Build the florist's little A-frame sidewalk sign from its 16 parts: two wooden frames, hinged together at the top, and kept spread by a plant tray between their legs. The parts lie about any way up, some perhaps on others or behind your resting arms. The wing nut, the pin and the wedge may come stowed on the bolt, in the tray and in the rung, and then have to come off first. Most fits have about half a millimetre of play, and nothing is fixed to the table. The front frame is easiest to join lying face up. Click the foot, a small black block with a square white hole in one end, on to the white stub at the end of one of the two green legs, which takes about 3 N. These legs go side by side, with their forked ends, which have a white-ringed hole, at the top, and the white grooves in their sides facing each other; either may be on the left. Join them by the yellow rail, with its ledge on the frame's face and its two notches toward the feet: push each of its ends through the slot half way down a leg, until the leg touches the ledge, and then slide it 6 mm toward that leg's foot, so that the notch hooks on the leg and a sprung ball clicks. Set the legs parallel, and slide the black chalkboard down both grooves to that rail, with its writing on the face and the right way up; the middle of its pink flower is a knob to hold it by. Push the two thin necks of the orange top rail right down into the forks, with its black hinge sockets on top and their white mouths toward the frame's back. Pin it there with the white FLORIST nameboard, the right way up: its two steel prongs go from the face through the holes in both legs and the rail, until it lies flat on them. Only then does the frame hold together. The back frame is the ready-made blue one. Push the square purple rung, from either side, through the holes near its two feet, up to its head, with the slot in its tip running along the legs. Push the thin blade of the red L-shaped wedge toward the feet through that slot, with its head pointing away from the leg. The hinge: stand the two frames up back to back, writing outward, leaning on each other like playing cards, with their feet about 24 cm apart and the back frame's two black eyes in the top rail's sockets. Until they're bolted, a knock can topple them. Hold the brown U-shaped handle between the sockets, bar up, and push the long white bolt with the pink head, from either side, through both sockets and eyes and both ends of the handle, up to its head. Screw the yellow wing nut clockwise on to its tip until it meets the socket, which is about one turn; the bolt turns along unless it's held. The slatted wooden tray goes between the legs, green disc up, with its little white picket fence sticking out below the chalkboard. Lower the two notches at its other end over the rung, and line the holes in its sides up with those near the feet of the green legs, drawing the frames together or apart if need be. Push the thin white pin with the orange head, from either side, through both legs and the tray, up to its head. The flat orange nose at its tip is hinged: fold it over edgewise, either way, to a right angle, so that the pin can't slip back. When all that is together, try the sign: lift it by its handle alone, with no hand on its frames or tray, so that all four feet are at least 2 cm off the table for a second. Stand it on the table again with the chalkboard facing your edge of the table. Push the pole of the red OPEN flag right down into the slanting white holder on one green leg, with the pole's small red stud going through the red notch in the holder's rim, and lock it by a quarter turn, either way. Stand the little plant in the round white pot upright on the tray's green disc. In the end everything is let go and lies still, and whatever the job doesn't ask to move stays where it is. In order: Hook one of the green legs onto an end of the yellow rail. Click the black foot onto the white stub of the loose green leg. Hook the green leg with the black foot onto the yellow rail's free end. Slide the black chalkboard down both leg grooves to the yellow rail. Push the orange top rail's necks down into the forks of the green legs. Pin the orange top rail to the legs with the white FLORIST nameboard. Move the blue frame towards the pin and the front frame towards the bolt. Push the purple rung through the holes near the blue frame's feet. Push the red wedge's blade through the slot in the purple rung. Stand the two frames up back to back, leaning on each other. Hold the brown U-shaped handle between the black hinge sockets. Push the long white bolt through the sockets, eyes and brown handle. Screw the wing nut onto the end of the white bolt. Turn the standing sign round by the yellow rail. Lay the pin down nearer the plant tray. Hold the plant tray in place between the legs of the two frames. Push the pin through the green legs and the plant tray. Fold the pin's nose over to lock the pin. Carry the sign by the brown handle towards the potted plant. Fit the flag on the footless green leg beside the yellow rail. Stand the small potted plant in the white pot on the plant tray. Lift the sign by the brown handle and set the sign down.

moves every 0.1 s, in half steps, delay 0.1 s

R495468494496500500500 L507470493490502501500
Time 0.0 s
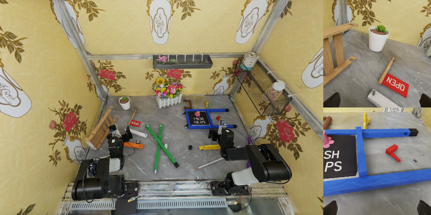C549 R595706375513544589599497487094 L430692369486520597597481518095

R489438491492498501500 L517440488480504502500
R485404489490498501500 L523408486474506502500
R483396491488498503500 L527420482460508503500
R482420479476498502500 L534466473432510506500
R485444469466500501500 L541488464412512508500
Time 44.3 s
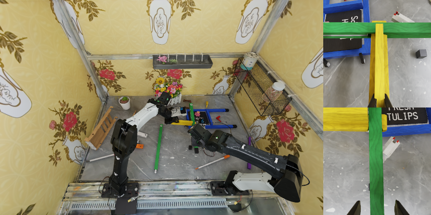C549 R550684346498582558600505496041 L524683376566575503496508400010

R500502496
hold
hold
hold
hold
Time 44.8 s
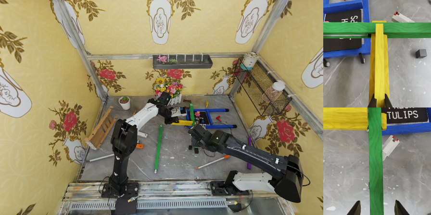C549 R550684346498582557600506496041 L524684376566575503496508400010

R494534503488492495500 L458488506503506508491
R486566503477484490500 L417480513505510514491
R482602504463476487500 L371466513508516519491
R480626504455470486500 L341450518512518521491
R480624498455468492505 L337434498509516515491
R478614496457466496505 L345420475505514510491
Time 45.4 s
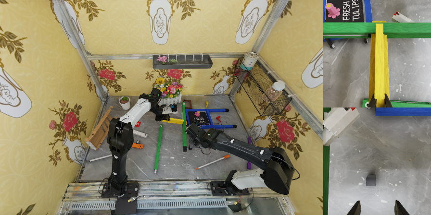C549 R548696346499590543600500502041 L510682380561579502492508401010

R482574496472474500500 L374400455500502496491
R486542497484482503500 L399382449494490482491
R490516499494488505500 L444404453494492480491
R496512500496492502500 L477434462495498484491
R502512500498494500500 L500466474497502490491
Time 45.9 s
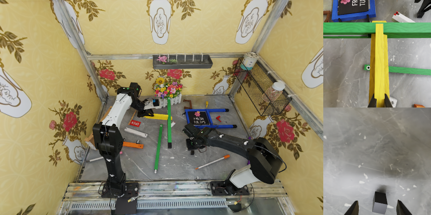C549 R545708345495596526599501515045 L484667378562578505497509400010

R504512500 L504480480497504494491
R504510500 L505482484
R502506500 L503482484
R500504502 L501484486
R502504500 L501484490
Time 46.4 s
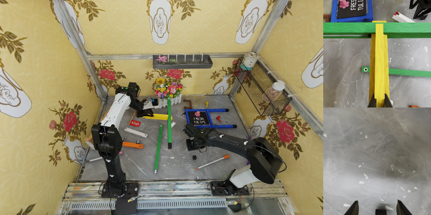C549 R545709345494597526599501517045 L484666376564577503497507400010

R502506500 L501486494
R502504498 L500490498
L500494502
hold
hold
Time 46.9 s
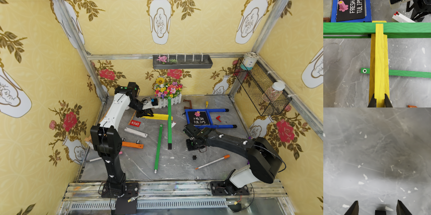C549 R545710345495597525598501517045 L484663375565576503496507400010

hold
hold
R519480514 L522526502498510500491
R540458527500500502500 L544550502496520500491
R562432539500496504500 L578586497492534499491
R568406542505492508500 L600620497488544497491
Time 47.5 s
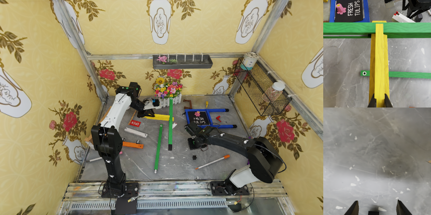C549 R550709347496597523599500515045 L487665374565576500490508401010

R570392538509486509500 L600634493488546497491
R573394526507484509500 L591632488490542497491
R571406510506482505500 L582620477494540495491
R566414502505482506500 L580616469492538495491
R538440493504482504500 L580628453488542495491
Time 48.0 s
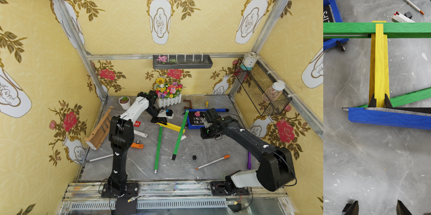C549 R567692356491596528599505514045 L507684371563574478463505407010

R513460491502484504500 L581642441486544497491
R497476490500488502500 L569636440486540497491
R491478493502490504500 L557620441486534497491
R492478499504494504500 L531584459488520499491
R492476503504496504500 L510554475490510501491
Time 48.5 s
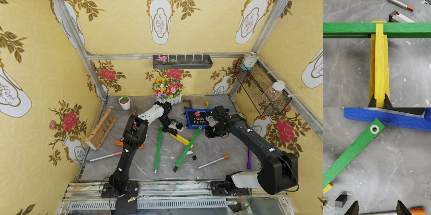C549 R571689355490596527598505519045 L523704361557571459440502420010

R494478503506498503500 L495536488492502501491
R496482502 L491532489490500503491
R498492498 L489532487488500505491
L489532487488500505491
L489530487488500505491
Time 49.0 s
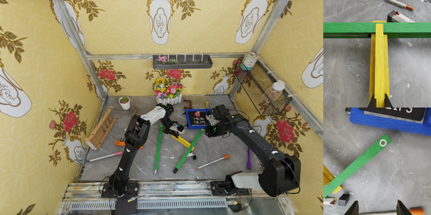C549 R570686355488595529598507520045 L525707360557570458437504422010

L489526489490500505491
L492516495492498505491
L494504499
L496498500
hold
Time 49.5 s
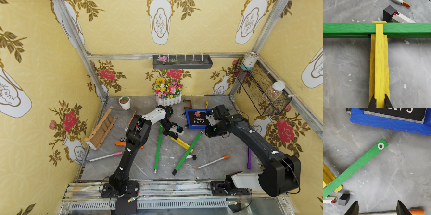C549 R570686355487595529598507521045 L523710359556570455437500422010

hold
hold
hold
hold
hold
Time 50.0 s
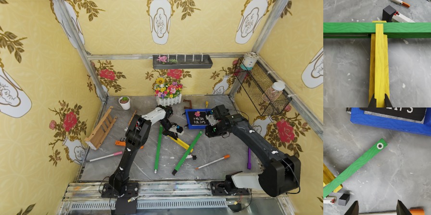C549 R570686355487595529598507521045 L523710358556570454437499422010

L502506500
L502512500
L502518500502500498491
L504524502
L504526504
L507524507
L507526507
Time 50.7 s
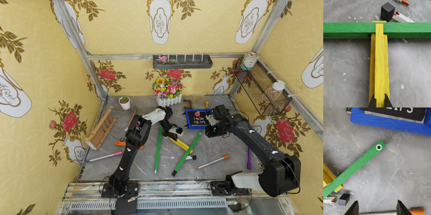C549 R570686355487595529598507521045 L523713358555569454438498422010

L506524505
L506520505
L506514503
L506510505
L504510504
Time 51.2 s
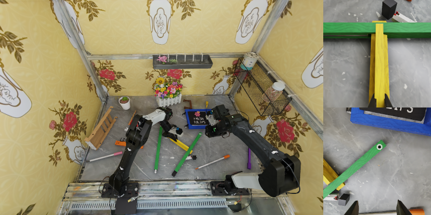C549 R570686355487595529598507521045 L523715358556569454438498422010

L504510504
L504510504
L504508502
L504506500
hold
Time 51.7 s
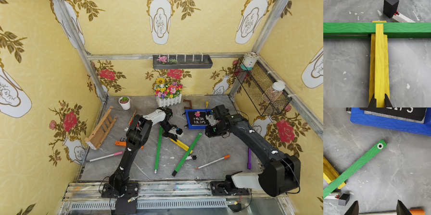C549 R570686355487595529598507521045 L523716358556569455438499422010

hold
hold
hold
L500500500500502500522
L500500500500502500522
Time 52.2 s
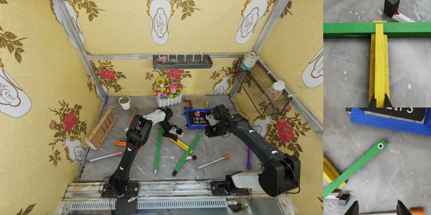C549 R570686355487595529598507521045 L523716359557569455438500422011

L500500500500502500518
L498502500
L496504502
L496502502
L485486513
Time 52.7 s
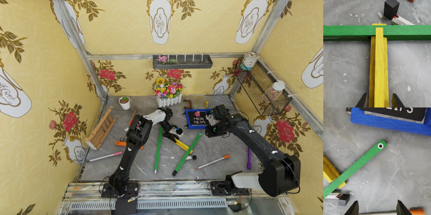C549 R570686355487595529598507521045 L524716358557568454438499422031

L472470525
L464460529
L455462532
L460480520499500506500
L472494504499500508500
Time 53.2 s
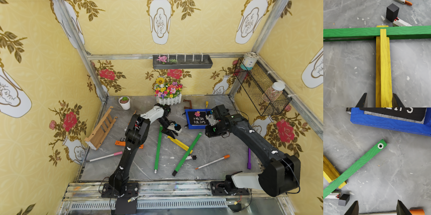C549 R570686355487595529598507521045 L521709363559568455438502422031

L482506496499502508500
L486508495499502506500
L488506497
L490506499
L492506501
